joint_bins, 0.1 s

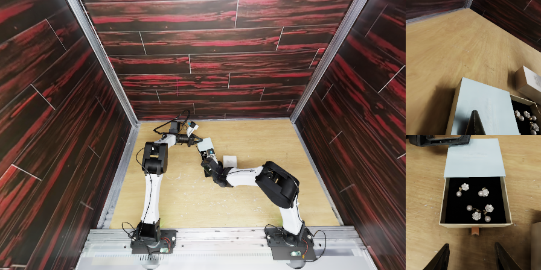R joints 52 118 66 5 29 28, 363 36 35, 74 18 -64, 22 -98 -1, 53. L joints -7 145 107 -15 67 25, 530 90 51, 13 -94 -33, -88 -26 41, 0. Camera -112 61 892, 63 1 -78, -1 -100 -3

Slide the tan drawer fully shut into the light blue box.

128 128 128 128 129 128 130 128 128 128 128 128 128 0
